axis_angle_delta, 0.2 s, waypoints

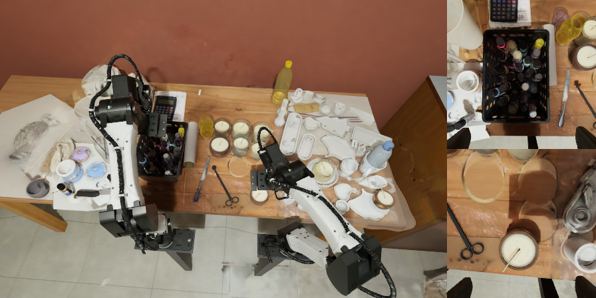R 189 -135 146, 35 7 -93, 7 -100 -5, 93. L 276 265 314, 47 0 -88, 0 -100 0, 94. Camera -191 6 968, 52 2 -85, 6 -100 1

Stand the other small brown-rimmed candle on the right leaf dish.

right position: -2.3 1.1 -3.8; rotation: -0.44 0.66 -0.61 8.0; gripper: 9.4
left position: 0.0 0.0 0.0; gripper: 9.4
